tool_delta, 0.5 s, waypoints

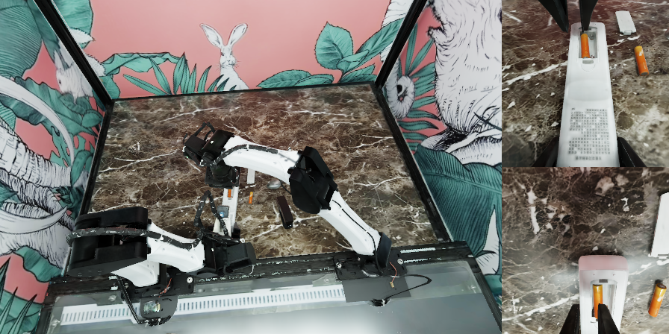R -96 803 424, 0 99 11, 100 1 -9, 15. L -90 840 300, 6 59 80, 100 1 -8, 48. Camera 853, -1 85 52, 100 2 0

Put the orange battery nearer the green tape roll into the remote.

R486506491498493499501 L500500500500500500456
